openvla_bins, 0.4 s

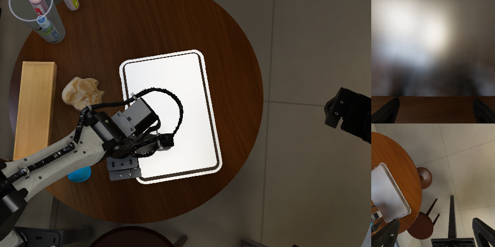R 305 -13 853, -12 -15 98, 91 37 17, 94. L -135 64 1082, 6 18 98, 13 97 -19, 93. Camera 1091, 0 -19 -98

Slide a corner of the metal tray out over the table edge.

125 125 158 92 79 195 255 161 140 125 129 122 95 255
